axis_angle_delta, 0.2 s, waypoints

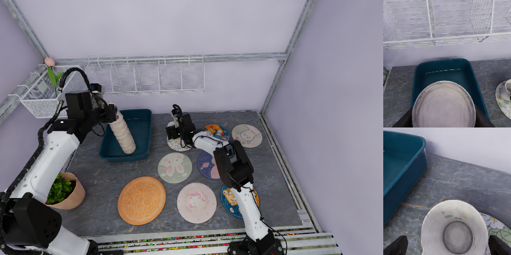R 569 6 92, 71 43 -55, 46 -88 -10, 87. L 501 266 312, 87 -7 -49, -7 -100 0, 56. Camera -63 -49 818, 65 -4 -76, -6 -100 0

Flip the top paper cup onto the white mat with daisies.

right position: -5.0 0.3 9.0; rotation: 0.97 0.25 0.00 22.3
left position: 0.0 0.0 1.0; rotation: 0.02 1.00 -0.01 2.8; gripper: 5.0
